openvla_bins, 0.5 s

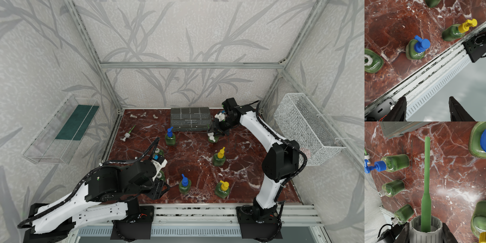R 161 65 840, -55 45 70, 82 47 34, 32. L -77 259 604, 56 34 75, 77 11 -63, 47. Camera 886, -1 -64 -77

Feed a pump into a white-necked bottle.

77 140 109 84 118 143 0 105 122 132 103 99 107 128
